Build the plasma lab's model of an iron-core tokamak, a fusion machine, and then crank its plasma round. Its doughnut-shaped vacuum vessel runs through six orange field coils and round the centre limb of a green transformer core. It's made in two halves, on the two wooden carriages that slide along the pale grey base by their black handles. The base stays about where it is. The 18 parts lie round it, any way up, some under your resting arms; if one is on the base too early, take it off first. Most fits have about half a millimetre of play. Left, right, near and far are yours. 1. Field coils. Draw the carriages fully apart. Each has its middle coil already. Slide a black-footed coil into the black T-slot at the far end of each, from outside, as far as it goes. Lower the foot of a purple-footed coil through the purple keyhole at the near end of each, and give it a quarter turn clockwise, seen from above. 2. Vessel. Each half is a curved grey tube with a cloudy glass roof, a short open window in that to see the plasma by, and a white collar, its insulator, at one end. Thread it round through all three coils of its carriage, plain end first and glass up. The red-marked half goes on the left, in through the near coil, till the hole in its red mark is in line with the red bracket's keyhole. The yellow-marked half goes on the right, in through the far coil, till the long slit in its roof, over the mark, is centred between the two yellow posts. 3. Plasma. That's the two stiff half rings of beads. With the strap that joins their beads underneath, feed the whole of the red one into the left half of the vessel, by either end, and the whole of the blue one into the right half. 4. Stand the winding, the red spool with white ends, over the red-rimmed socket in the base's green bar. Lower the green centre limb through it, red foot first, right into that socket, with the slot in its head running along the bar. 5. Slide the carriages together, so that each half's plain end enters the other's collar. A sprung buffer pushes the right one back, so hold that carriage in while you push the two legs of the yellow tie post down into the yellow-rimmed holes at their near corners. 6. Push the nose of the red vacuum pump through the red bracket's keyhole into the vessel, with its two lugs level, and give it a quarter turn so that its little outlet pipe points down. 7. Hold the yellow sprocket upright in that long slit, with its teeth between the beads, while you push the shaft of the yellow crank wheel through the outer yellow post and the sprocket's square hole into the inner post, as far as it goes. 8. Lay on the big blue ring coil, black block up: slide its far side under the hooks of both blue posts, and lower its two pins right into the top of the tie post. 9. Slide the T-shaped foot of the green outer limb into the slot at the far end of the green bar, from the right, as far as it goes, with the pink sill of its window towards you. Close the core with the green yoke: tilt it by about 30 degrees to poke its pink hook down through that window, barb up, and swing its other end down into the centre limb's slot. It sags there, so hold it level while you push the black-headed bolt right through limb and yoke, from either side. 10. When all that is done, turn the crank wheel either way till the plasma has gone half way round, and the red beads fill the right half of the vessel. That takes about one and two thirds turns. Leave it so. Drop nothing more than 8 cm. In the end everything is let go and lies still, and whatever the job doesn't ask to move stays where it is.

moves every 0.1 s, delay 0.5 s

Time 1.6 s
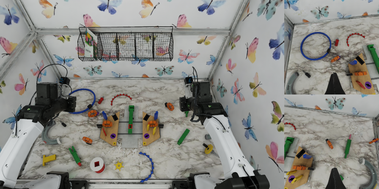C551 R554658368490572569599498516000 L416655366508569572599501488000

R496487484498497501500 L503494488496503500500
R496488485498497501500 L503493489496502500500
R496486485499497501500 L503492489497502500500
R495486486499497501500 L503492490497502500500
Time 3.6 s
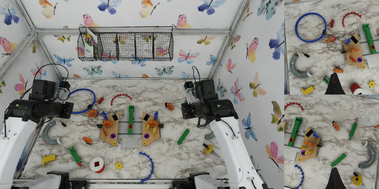C551 R551653352487583554598502522000 L418653352509583555599500483000

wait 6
L501506499499501500540
L502512499497501501540
L505527496494502501540
L506541493491503502540
L504538493492502502533
L503536492493502502514
L503536493494502502500
L503540490493502502500
L503541487493503503500
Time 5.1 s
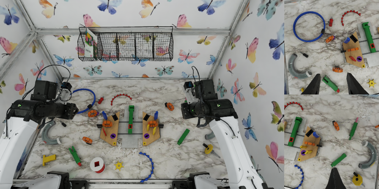C551 R551653352487583554598502522000 L419657351510585552598500481056

L503540485494503503500
L502539485494503503500
L501539483494502503500
L499537484495502504500
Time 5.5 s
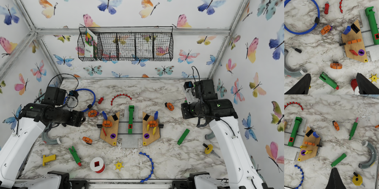C551 R551653352487583554598502522000 L421671347511591541597499477079

L499534485495502504500
L497522490498500503500
L497519494499500502500
L497519494499500502500
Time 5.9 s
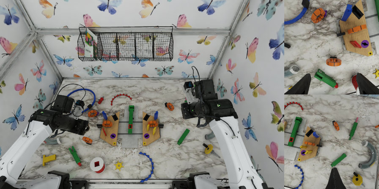C551 R551653352487583554598502522000 L423684342511594532596498473079

L497520493498500502500
L497518493498500502500
L497513495
L497513496
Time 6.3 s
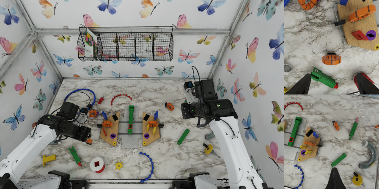C551 R551653352487583554598502522000 L424692338510596527596498471079

L497514497
L496516497
L496515497498499502500
L497514498498499502500
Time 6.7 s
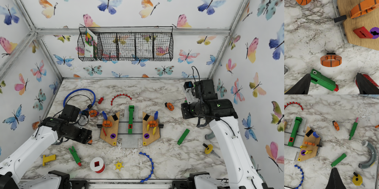C551 R551653352487583554598502522000 L424696337510596526595498470079

L497513498498499502500
L496512497498499502500
L496510495498499502500
L496509495498499502500
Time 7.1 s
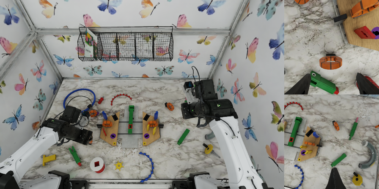C551 R551653352487583554598502522000 L424698337510596526595498470079

L496508494498499502500
L495508494498499502500
L495508494498499503500
L496506495498499502500
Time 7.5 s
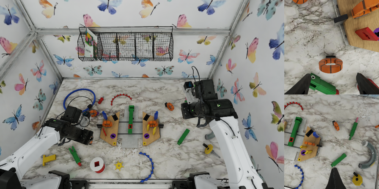C551 R551653352487583554598502522000 L425699338510596526595498470079

L497503497
L498502499
L499501499
hold
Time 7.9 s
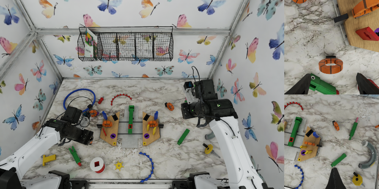C551 R551653352487583554598502522000 L424701337509596526595499470079

hold
hold
L500504500
L500508501500499500500
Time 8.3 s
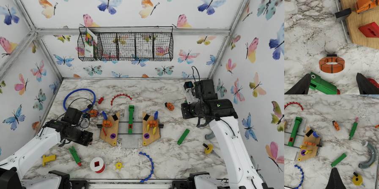C551 R551653352487583554598502522000 L423701337508597525595500470079

L500515503500498500500
L500518505
L501517506502497500500
L502510507503497500500
L502507508503498499500
L502506508
L502508506
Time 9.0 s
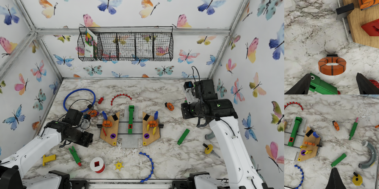C551 R551653352487583554598502522000 L423706336507597523596500470079

L502509505
L502507505
L502506505
L502506505
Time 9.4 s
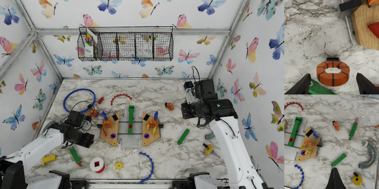C551 R551653352487583554598502522000 L423709337507597525596501472079

L502505504
L501503502
L501501502
hold
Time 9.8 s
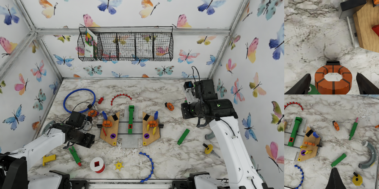C551 R551653352487583554598502522000 L423711338507597525596501472079

hold
hold
L501500500500499500460
L501500500500499500460
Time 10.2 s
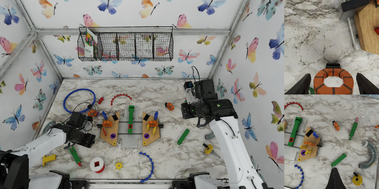C551 R551653352487583554598502522000 L424713339507597525596501472079

L500500500500499500460
L500500500500500500460
L500500500500500500460
L500500500500500500460
